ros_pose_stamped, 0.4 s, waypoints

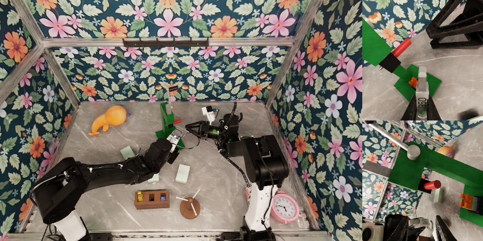R 415 -92 180, 27 96 -4, 38 -15 -91, 34. L 360 -21 154, 84 -33 -43, -49 -81 -32, 13. Camera -125 -60 885, 64 0 -77, -1 -100 -1
right_pose: {position: {x: 0.4152, y: -0.0915, z: 0.1796}, orientation: {x: -0.720, y: -0.051, z: -0.234, w: 0.651}}
right_gripper: {position: 0.0344}
left_pose: {position: {x: 0.3601, y: -0.0213, z: 0.1536}, orientation: {x: 0.788, y: -0.306, z: 0.535, w: 0.004}}
left_gripper: {position: 0.0133}

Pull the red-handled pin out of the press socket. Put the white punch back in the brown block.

right_pose: {position: {x: 0.3572, y: -0.0728, z: 0.2032}, orientation: {x: -0.675, y: -0.303, z: -0.377, w: 0.557}}
right_gripper: {position: 0.0346}
left_pose: {position: {x: 0.3135, y: 0.0030, z: 0.1664}, orientation: {x: 0.720, y: -0.567, z: 0.383, w: 0.115}}
left_gripper: {position: 0.0000}
